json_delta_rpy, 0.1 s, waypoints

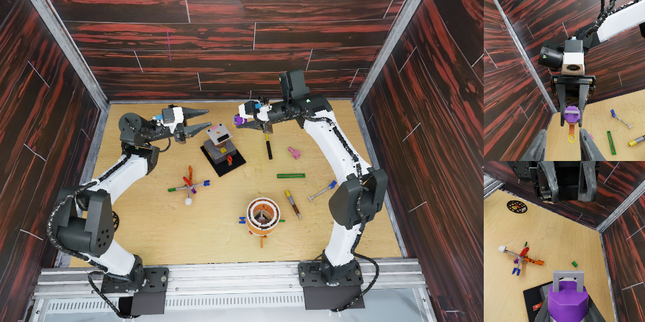R 387 -26 314, 7 92 -40, 91 11 40, 27. L 362 66 361, 13 -98 16, -89 -19 -41, 33. Camera -108 -8 936, 50 -3 -86, -3 -100 1

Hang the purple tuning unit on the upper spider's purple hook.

{"right": {"position": {"x": -5.0, "y": -40.7, "z": 4.9}, "rotation": {"roll": -4.6, "pitch": 6.5, "yaw": -11.4}, "grip": 0.00}, "left": {"position": {"x": 20.1, "y": -5.4, "z": 15.1}, "rotation": {"roll": -2.2, "pitch": 13.9, "yaw": 1.9}, "grip": 0.37}}
